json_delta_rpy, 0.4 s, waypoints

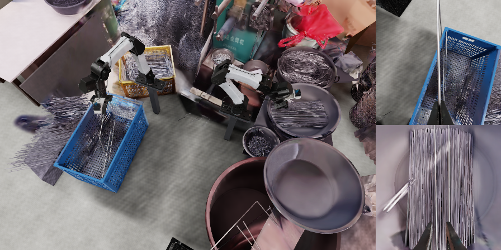R 53 -565 571, 24 -65 -72, -93 -37 2, 20. L -414 350 630, -51 -19 -84, -41 91 4, 4. Camera -847 -319 1762, 42 17 -89, 38 -92 0

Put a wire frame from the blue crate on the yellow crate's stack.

{"right": {"position": {"x": -3.8, "y": 16.1, "z": -26.5}, "rotation": {"roll": 2.4, "pitch": -0.2, "yaw": 1.3}, "grip": 0.26}, "left": {"position": {"x": 19.9, "y": -9.1, "z": 76.3}, "rotation": {"roll": -0.1, "pitch": -3.3, "yaw": -1.5}, "grip": 0.00}}
